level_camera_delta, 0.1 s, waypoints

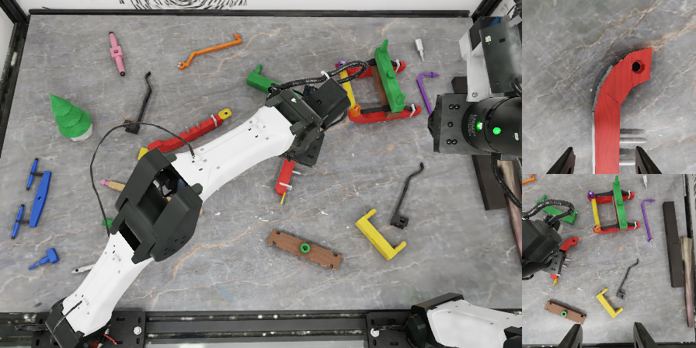R 253 485 260, 0 87 50, 100 0 1, 41. L 79 805 365, 6 97 25, 95 2 -30, 47. Camera 853, 2 93 36, 100 -2 0

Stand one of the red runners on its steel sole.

R500500500499501500499 L502528507500500501501
